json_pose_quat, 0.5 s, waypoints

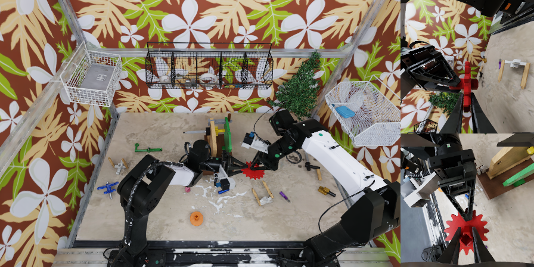R 274 -117 214, 1 54 -84, 90 -36 -22, 20. L 280 -86 188, -12 -99 -4, -22 6 -97, 9. Camera -125 85 874, 64 -1 -77, -1 -100 0
{"right": {"position": [0.274, -0.117, 0.214], "rotation": [0.234, -0.812, -0.513, -0.153], "gripper": 0.020}, "left": {"position": [0.280, -0.086, 0.188], "rotation": [0.121, 0.039, -0.720, 0.683], "gripper": 0.009}}

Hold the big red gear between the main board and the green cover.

{"right": {"position": [0.274, -0.117, 0.213], "gripper": 0.035}, "left": {"position": [0.281, -0.085, 0.188], "rotation": [0.123, 0.042, -0.721, 0.680], "gripper": 0.000}}
